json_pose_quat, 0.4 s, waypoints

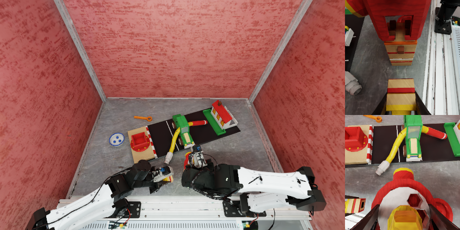R 143 -52 212, 68 17 -71, 27 -96 3, 64. L 110 72 113, 21 -79 -57, -97 -26 1, 31. Camera -119 58 886, 63 -1 -78, -1 -100 1
{"right": {"position": [0.143, -0.052, 0.212], "rotation": [0.038, -0.916, -0.131, -0.378], "gripper": 0.064}, "left": {"position": [0.110, 0.072, 0.113], "rotation": [0.285, 0.703, -0.539, 0.366], "gripper": 0.031}}

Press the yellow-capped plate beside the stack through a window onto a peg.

{"right": {"position": [0.141, -0.050, 0.207], "rotation": [0.044, -0.917, -0.126, -0.376], "gripper": 0.023}, "left": {"position": [0.111, 0.073, 0.114], "rotation": [0.281, 0.703, -0.540, 0.366], "gripper": 0.000}}
